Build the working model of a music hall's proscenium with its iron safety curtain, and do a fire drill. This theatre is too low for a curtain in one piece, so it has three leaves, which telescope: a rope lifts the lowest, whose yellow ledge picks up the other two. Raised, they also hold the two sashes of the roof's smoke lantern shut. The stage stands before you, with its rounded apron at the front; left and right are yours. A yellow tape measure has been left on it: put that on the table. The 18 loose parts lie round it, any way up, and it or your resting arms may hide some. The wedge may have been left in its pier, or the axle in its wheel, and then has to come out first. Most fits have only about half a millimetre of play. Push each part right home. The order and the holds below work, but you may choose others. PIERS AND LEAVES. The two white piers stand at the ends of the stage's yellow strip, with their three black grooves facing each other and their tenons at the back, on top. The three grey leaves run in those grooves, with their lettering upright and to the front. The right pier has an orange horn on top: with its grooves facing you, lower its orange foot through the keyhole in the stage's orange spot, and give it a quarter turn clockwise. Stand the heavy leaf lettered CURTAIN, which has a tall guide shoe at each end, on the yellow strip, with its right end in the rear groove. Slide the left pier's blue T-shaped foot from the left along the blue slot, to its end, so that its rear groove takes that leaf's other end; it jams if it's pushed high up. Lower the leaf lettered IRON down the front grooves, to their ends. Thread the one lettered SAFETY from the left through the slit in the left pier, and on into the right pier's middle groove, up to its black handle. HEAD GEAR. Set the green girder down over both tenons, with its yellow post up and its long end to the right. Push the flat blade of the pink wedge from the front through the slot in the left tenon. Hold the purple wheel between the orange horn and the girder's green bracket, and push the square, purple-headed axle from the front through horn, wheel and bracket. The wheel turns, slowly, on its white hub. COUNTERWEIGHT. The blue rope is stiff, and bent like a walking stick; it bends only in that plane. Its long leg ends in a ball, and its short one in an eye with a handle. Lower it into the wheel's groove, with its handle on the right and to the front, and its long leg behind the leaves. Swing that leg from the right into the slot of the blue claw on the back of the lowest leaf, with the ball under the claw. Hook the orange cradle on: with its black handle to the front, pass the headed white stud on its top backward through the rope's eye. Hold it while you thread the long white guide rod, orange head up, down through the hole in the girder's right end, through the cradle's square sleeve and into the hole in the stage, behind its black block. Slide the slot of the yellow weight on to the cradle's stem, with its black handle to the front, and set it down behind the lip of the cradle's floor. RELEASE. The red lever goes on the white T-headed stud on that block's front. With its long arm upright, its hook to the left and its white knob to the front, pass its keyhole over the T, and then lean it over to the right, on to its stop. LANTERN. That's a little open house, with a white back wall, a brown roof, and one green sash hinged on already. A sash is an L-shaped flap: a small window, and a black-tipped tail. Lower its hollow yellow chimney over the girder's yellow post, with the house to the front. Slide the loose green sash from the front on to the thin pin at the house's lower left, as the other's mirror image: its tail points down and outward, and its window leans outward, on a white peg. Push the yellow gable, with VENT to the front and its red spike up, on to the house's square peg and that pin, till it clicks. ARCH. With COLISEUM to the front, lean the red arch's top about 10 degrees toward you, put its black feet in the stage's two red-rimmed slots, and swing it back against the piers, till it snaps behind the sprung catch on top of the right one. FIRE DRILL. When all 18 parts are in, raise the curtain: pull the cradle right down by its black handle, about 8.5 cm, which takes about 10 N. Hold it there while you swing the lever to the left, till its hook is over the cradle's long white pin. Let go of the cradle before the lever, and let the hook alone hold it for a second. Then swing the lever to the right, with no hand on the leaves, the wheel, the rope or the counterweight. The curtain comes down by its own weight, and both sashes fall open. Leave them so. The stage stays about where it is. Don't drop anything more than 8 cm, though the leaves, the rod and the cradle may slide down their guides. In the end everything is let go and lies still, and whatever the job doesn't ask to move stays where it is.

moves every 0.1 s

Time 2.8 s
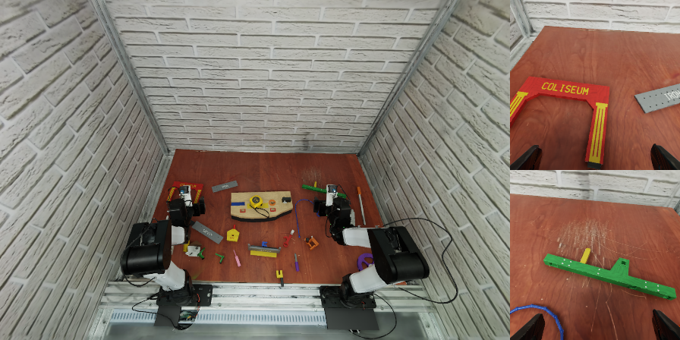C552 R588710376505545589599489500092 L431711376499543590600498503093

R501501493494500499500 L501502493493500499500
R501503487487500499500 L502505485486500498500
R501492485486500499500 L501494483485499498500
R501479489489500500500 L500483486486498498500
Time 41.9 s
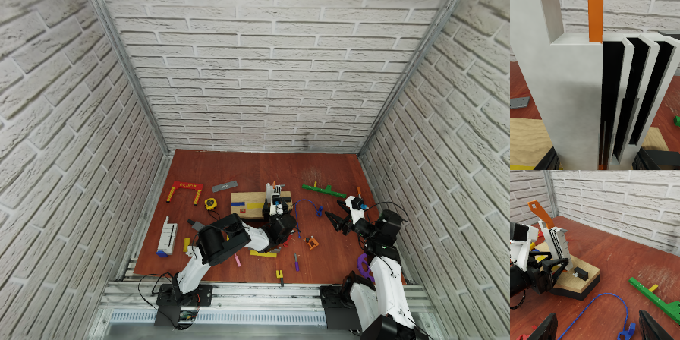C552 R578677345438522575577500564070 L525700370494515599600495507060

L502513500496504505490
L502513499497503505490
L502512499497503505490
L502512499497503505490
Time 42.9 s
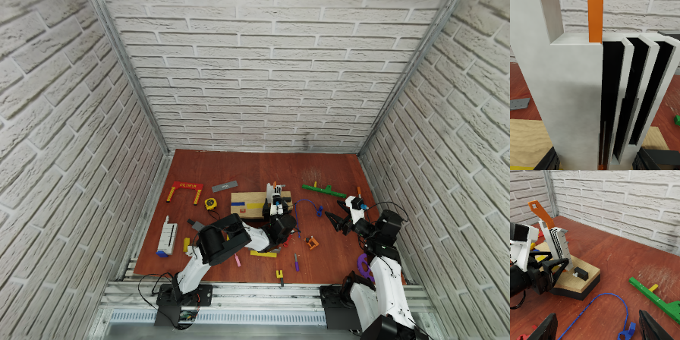C552 R578677345438522575577500564070 L525700370494515599600496506060

L502512499497503503490
L502511499497502503490
L502511499497502503490
L501511500496502504490
L501511502496502503490
L501509500496502503490
L502508497496503503490
L500507499496502503490
L498506501496502504490
L499505502496502503490
L499503502496502503490
L501502500496502503490
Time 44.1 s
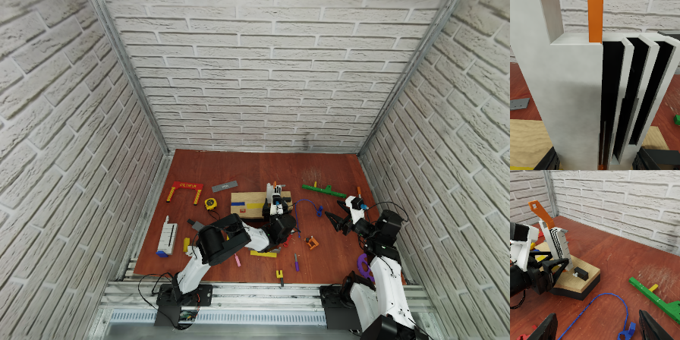C552 R578677345438522575577500564070 L525700370495516599600497506060

L503501498496502503490
L502501497496502502490
L501500497497502502490
L499501499497501502490
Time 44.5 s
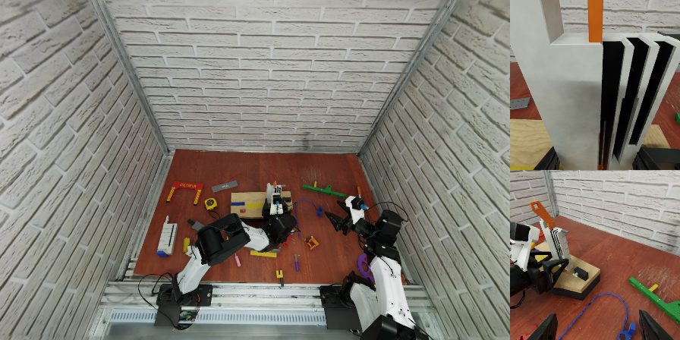C552 R578677345438522575577500564070 L525701370495517598600498506060

L497501501497501502490
L499501501497501502490
L500501502497501502490
L502501500498501502490
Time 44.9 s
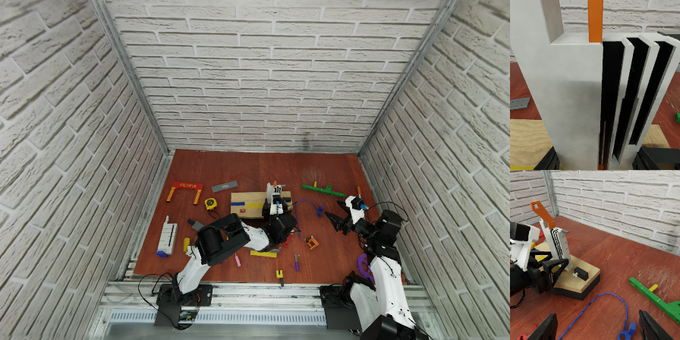C552 R578677345438522575577500564070 L525701370495517598600498506060

L503502498498502501490
L502502497498502501490
L501502497498502501490
L499503499498501502490
L497503501498501502490
L500503500498501502490
L502503498498502501490
L502503498498502501490
L502503498498502501490
L502503498498502501490
L502503498498502501490
L502503498498502501490
L502503498498502501490
L502503498498502501490
L502503498498502501490
L502503498498502501490
L502503498498502501490
L502503498498502501490
L502503498498502501490
L502503498498502501490
L501498500498501502490
L499493501
L499493501
L500493501
L499494501
L499494501
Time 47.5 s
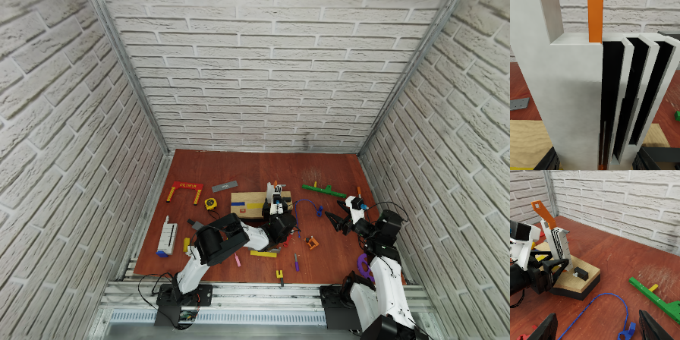C552 R578677345438522575577500564070 L525701370496518598600499505060

L499494501
L499494501
L499494501
L499486500503497497490
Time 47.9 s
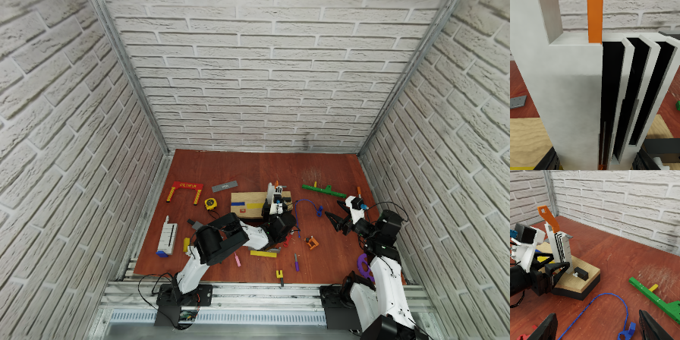C552 R578677345438522575577500564070 L525703370498522598600503502060

L498485500503496497490
L498485500503497497490
L497486501503496497490
L497486501504496497490
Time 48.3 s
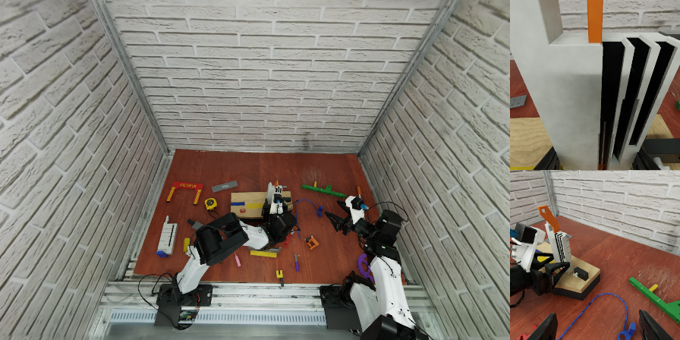C552 R578677345438522575577500564070 L525703370498522597600503502060

L497486501504497497490
L498487500504497497490
L499488499504497497490
L499491499504497497490
L499493499504497496490
L499496499504497496490
L499498499504497497490
L499500499504497497490
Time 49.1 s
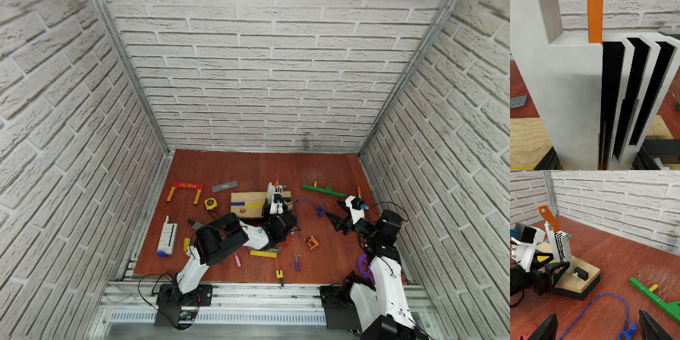C552 R578677345438522575577500564070 L525703370497522598600503502060

L500504499504497497490
L500504499503498497490
L500505500503498497490
L500507500502498498490
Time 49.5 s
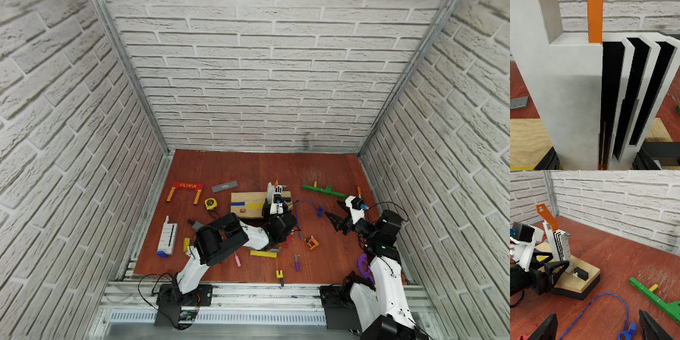C552 R578677345438522575577500564070 L525702370496521598600502503060

L500507500502499498490
L500507500502499498490
L500507500502499498490
L500507500
L500506500
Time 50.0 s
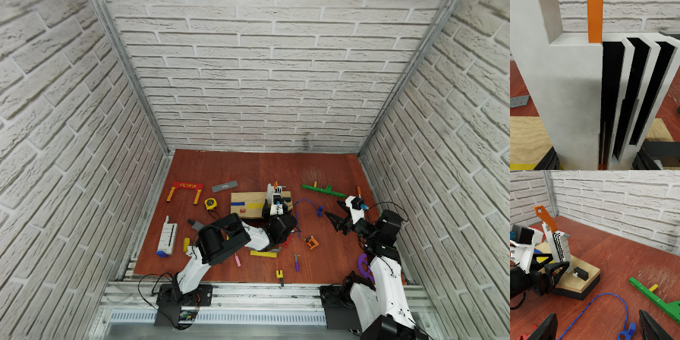C552 R578677345438522575577500564070 L525703370495519598600501505060

L501503500
hold
hold
hold
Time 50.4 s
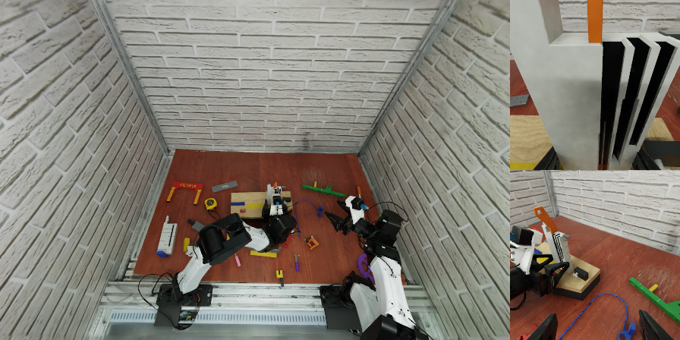C552 R578677345438522575577500564070 L525703370495518598600500505060

hold
L500501501499508500509
L498501503499515500500
L500500501499523501500
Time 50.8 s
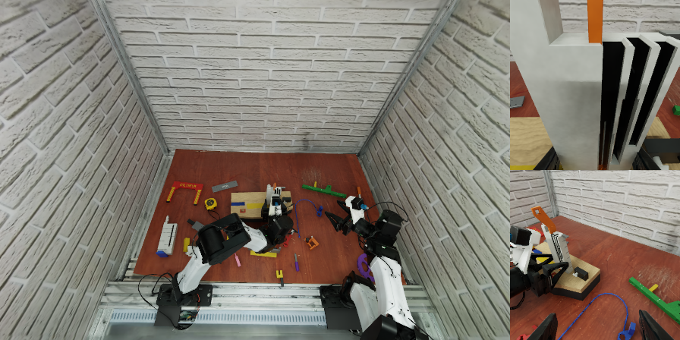C552 R578677345438522575577500564070 L525703369502518598600499498060

L501500501499527502500
L501500501499528502500
L500499502499528502500
L500499501499528503500
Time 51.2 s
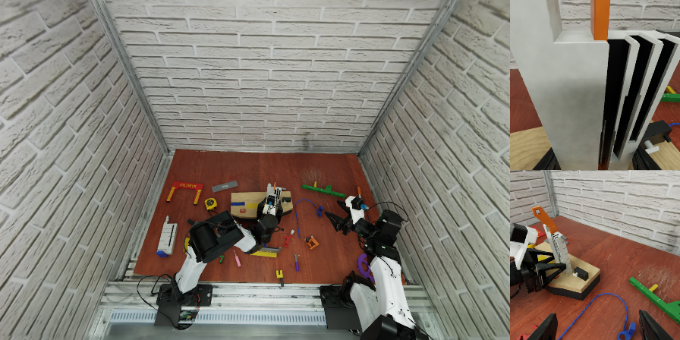C552 R578677345438522575577500564070 L525704369528518594596498472061

L500499501500528503500
L501499501500528503500
L501499500500529503500
L501499500500529503500
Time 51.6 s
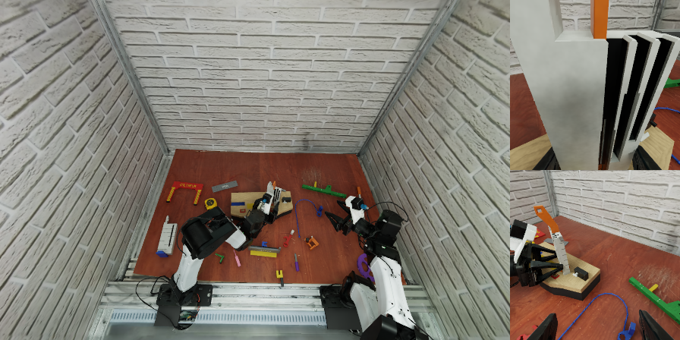C552 R578677345438522575577500564070 L525704370552518584585499447061

L500499499500529503500
L500499499500529503500
L500499499501529503500
L500500499501529503500
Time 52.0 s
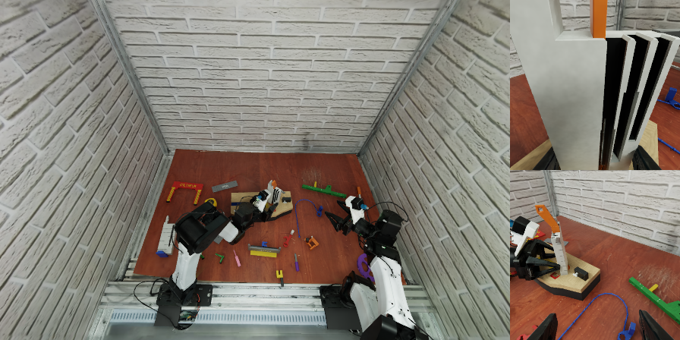C552 R578677345438522575577500564070 L524704370572518567568499426061

L500499499501529503500
L500499500501529503500
L501499500500529502500
L501499500501529502500
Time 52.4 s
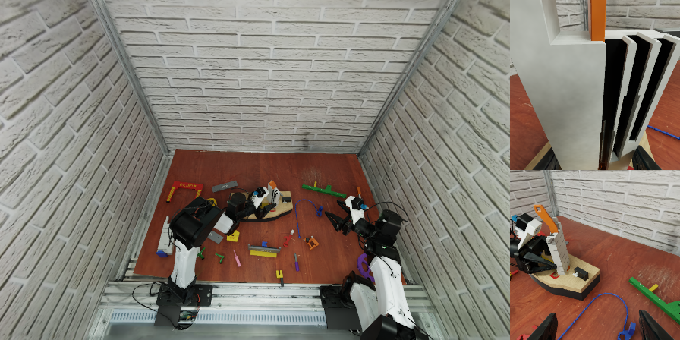C552 R578677345438522575577500564070 L524704370587519545546500411061

L501499500501528501500
L500499500501526501500
L500499500501525501500
L500499500501521501500
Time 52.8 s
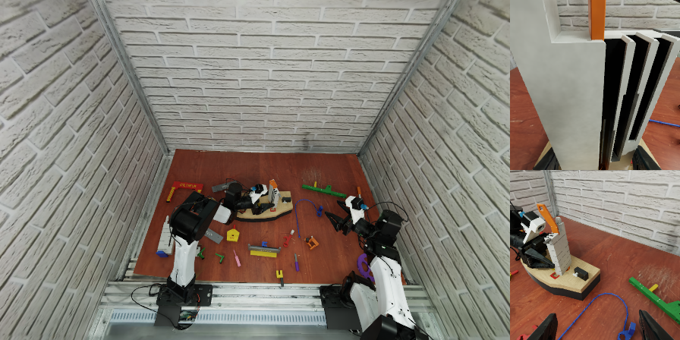C552 R578677345438522575577500564070 L524704370596519522523500403061

L500499500501518501500
L499499500501516501500
L499499500501515501500
L499499500501515500500
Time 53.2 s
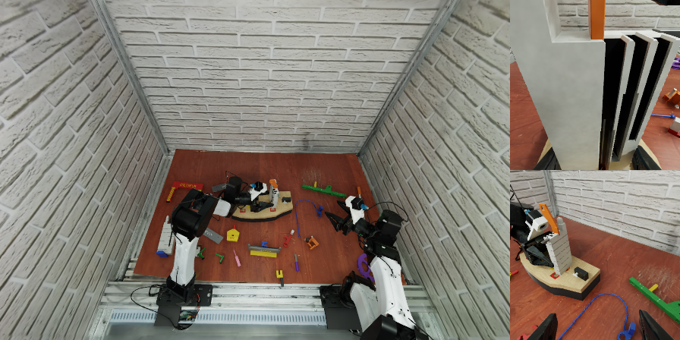C552 R578677345438522575577500564070 L524703370598519508508500400061

L499499500501515500500
L499499500501511500500
L499499499500507500500
L499499500501504500500
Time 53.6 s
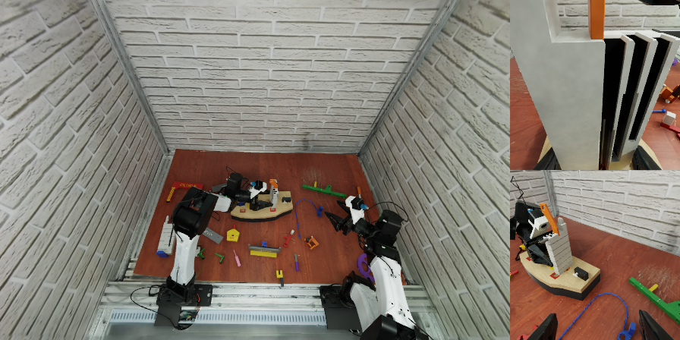C552 R578677345438522575577500564070 L524703370598519500500500400061

L499499500501503500500
L499499500500503500500
hold
hold
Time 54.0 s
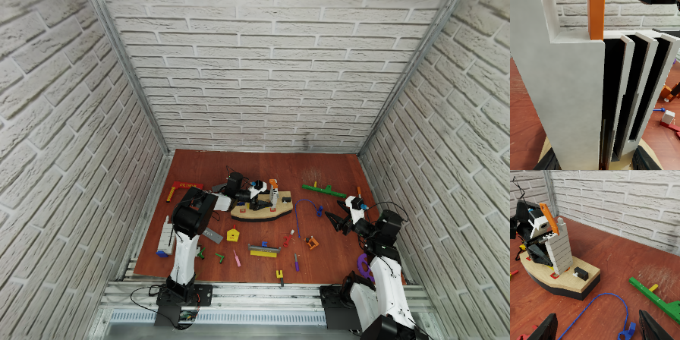C552 R578677345438522575577500564070 L524703370598520499499500400061

hold
hold
L499499500500501499516
L499499500500500499516
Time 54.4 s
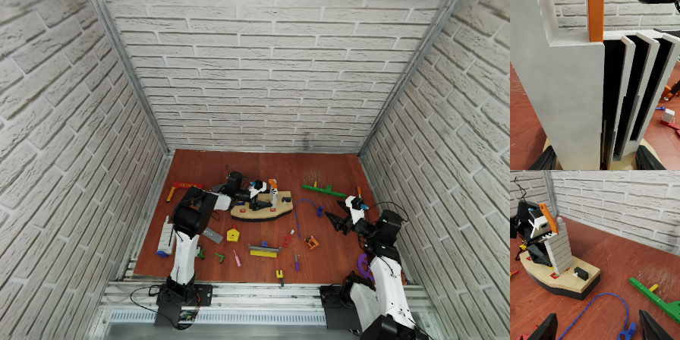C552 R578677345438522575577500564070 L523704371598520498498502400071

L500499500499500500510
L501499498
L502499498
L501500498
L501500498
L501499498
L501500498
L501500498
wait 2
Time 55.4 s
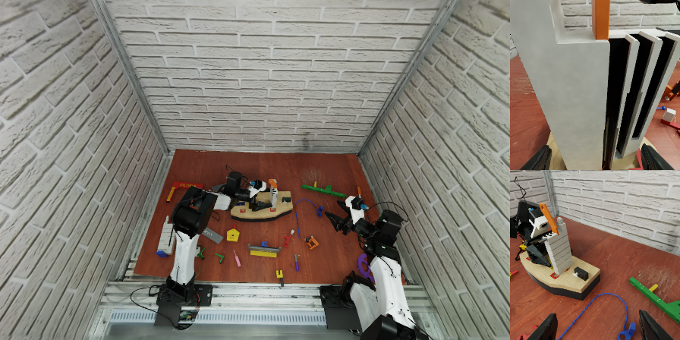C552 R578677345438522575577500564070 L523704371598520499498501400076

L490500495
L480501491498501500500
L470504486495500503500
L463503485494498505500
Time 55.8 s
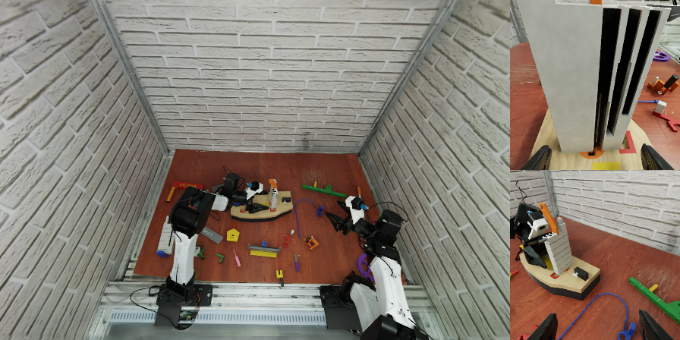C552 R578677345438522575577500564070 L518706369598522498499495400076

L462500471492496510460
L463501456490496514460
L465505436487498519464
L465510427486498522485
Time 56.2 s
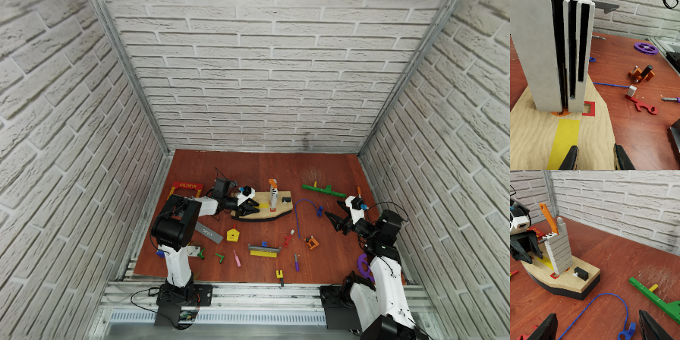C552 R578677345438522575577500564070 L507704356595533498503485401026

L465515423490500525492
L466518422494502526500
L471520429504507525500
L475522435511511525500
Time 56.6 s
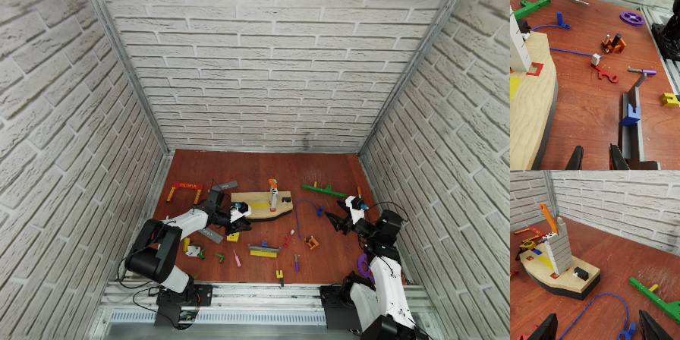C552 R578677345438522575577500564070 L500704338587549496505482402022

L485522452516513520500
L491520467519512516500
L499519478514509510500
L505518482509506506500
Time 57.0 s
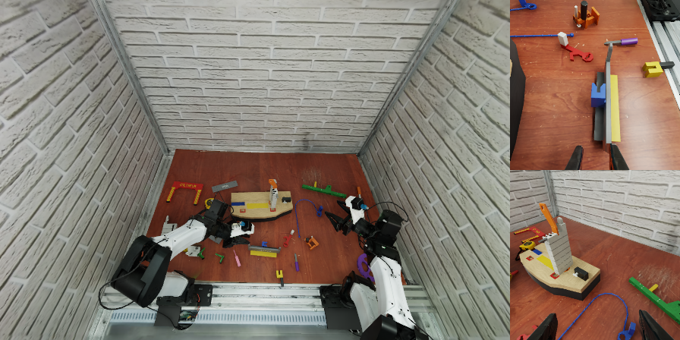C552 R578677345438522575577500564070 L498709324578562493493498400022

L508517487505504503500
L508519489502502503500
L503517493500500503500
L499516495499499504500
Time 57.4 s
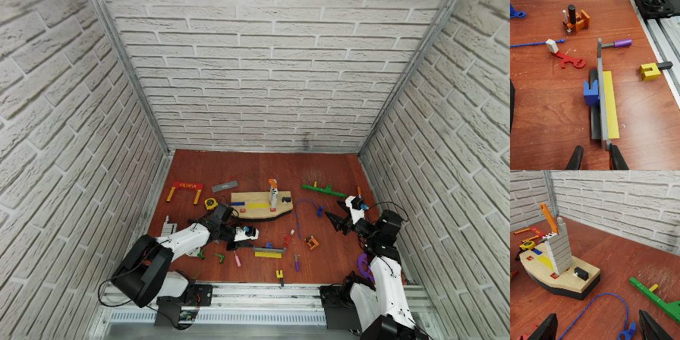C552 R578677345438522575577500564070 L502710322579561492488502401022

L495515496499499505500
L494514495499499505500
L494514495499499505500
L494515495499499505500
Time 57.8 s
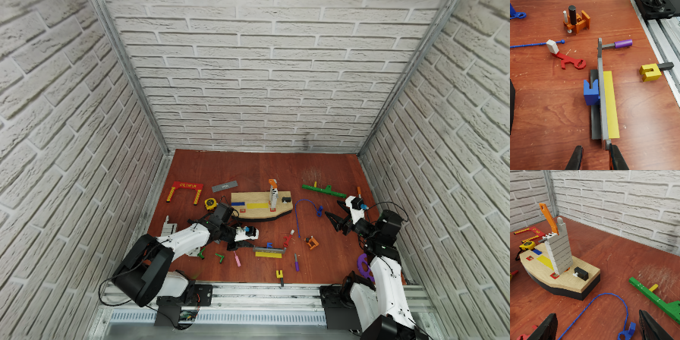C552 R578677345438522575577500564070 L502710322579561492488502401022

L494514495498499505500
L494513495498499505500
L493513494497499505500
L493513495497499505500
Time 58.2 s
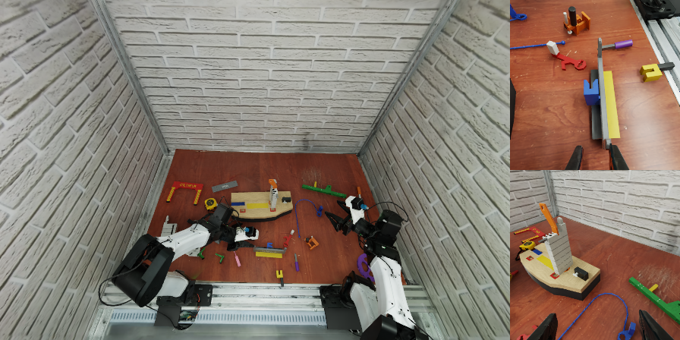C552 R578677345438522575577500564070 L503710322579560492488503401022

L493513495497499505500
L493513495497499506500
L493513494497499506500
L496507492497497506500
L499502489498495507500
L502504490498495506500
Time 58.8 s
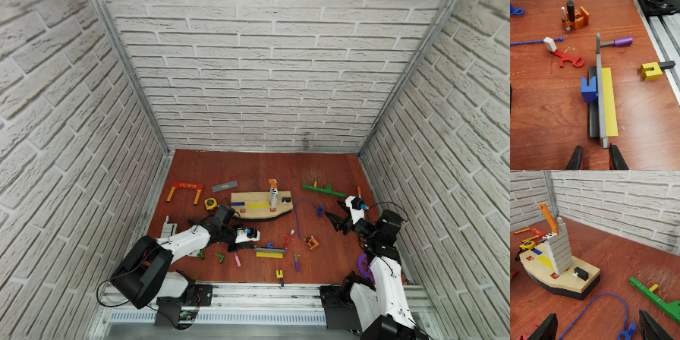C552 R578677345438522575577500564070 L503712319577564493489501401022

L504504494498496504500
L507499503500497500500
L510497506502497498500
L509495506502498497500
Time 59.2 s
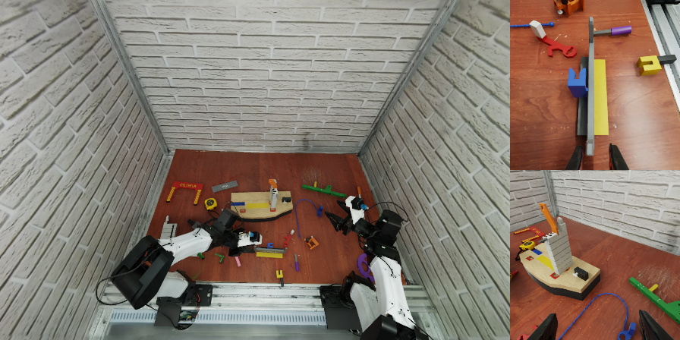C552 R578677345438522575577500564070 L504715317573568493492498400022

L510494505502499496500
L510495506502499496500
L510495506502500496500
L508494505503500495500
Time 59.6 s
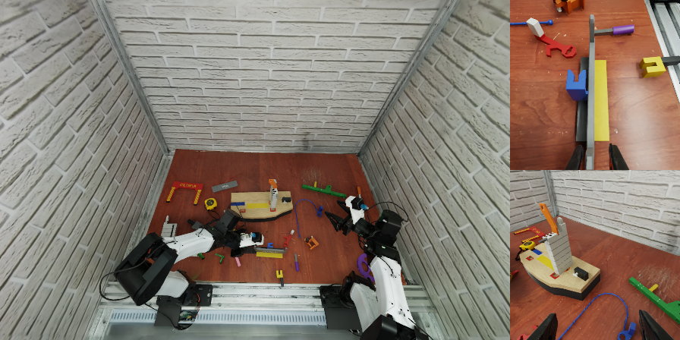C552 R578677345438522575577500564070 L505716317573568493493498400022

L507491505503500495500
L506490505503500495500
L506489505503500495500
L506489505503501496500
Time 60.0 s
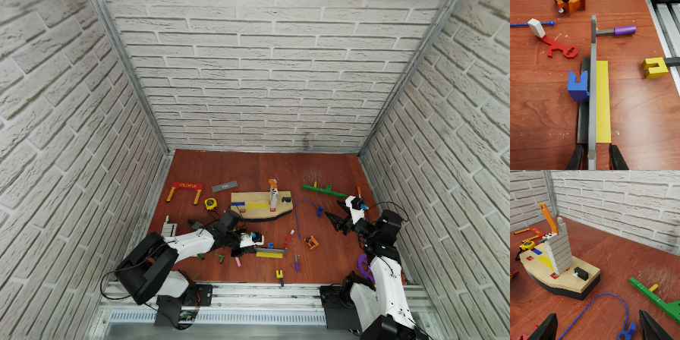C552 R578677345438522575577500564070 L505716318573568494493498400022

L505490504502501496500
L504491503502501497500
L504491503502501497500
L504492502501501497500
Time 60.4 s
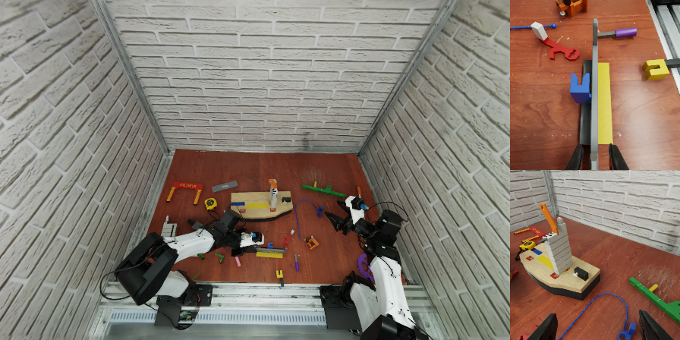C552 R578677345438522575577500564070 L506716318574567495493499400022

L504493502501501497500
L503494501
L502496501
L501498500
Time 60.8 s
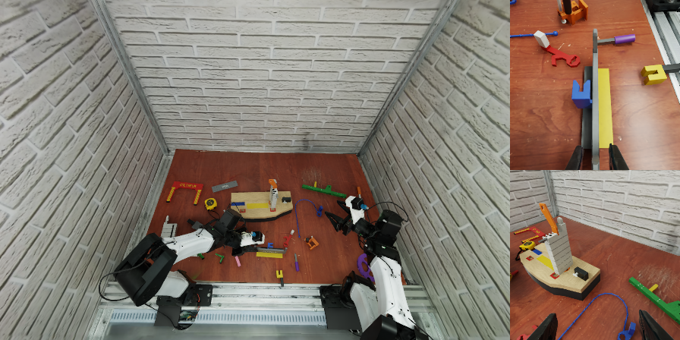C552 R578677345438522575577500564070 L507714318576565494492500400022

hold
hold
hold
L506504500
L512507500
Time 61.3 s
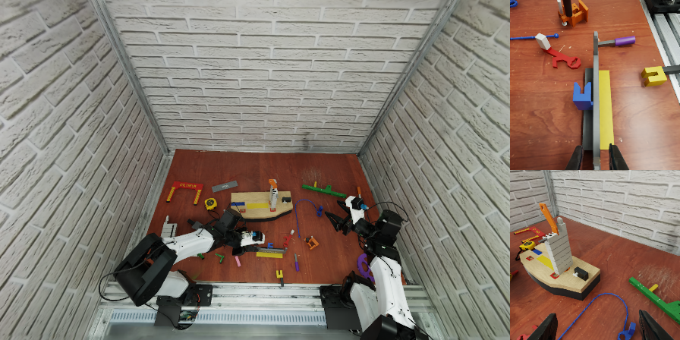C552 R578677345438522575577500564070 L508714318576565494492501400022

L513510500
L510513502
L508512504500497501500
L507512505500496501500
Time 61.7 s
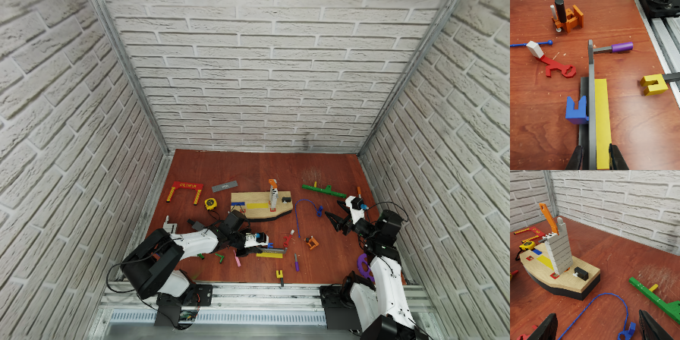C552 R578677345438522575577500564070 L512715317577563492490501401022

L506513504500496502500
L505514503500496503500
L502514503500497503500
L501514503500497503500
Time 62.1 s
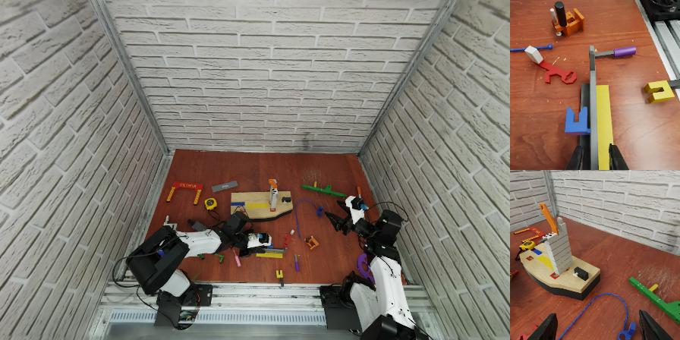C552 R578677345438522575577500564070 L514716318578562493490501400022

L501514503500497504500
L501514502499497504500
L502514502499497504500
L500512503500497503500
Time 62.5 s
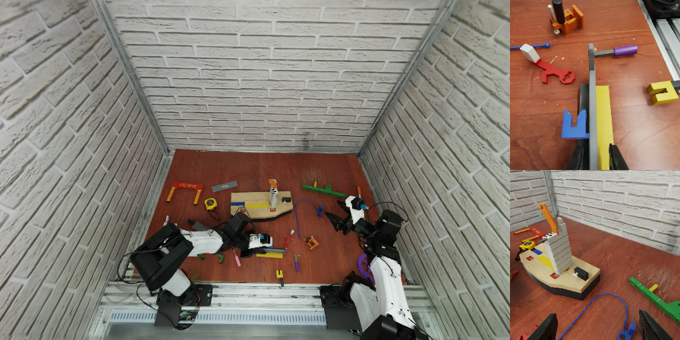C552 R578677345438522575577500564070 L515718317578563492490500400022

L499510504500497503500
L498508504500497503500
L497509503500497504500
L497509503500497504500
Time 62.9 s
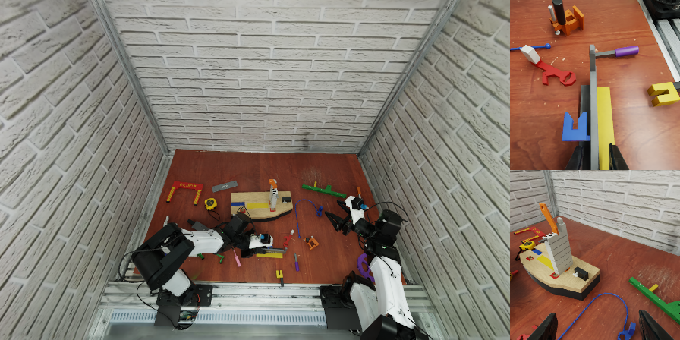C552 R578677345438522575577500564070 L516718318578562493490501400022

L497509503500497504500
L498508502500497503500
L498506501
L499503500
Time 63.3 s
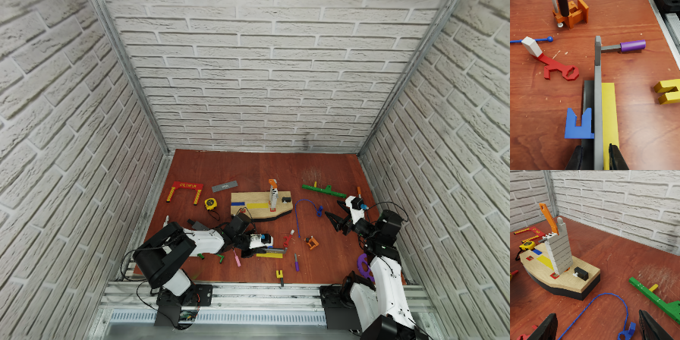C552 R578677345438522575577500564070 L515720319576564495493501400022

L499502499
L498503498
L498503498
L498503498
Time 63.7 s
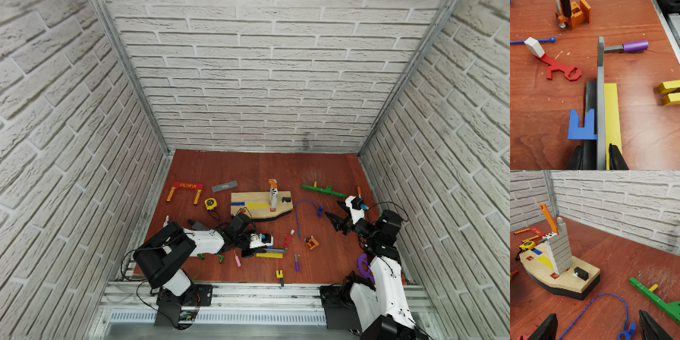C552 R578677345438522575577500564070 L516720319576564496493502400022

L498503497
L498502498
L499501498
hold
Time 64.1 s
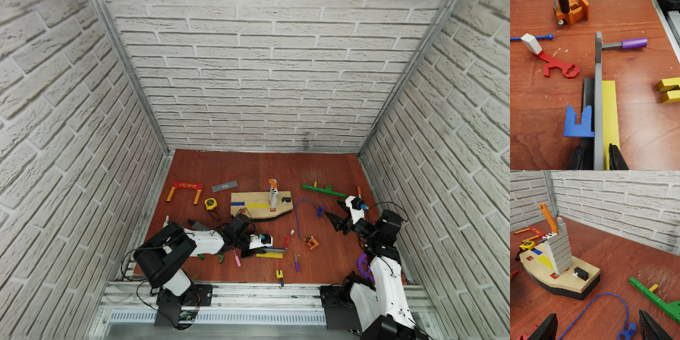C552 R578677345438522575577500564070 L515721318576565496493501400022

hold
L500499500499501500478
L500499500499501500478
L500499500500501500493
